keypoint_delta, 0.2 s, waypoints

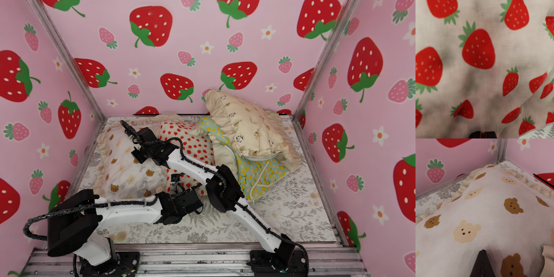R -317 729 535, -69 53 49, 58 0 82, 0. L -120 817 342, -5 78 62, 100 -1 9, 4. Camera 876, 0 78 63, 100 0 0

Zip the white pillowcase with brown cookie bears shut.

R502520499509514493509514493 L504497501496496505505496506
